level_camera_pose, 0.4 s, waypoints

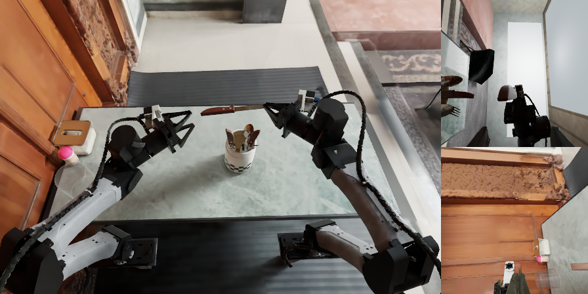R 142 556 467, -70 16 70, 15 99 -7, 2. L -81 569 423, 78 -5 63, -6 -100 0, 56. Camera 892, 1 86 51, 100 -1 0
R536639367430516570515599493002 L480642356578495563494400500056

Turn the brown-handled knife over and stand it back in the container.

R536634367431508572512599500000 L485638361575488565486401498056
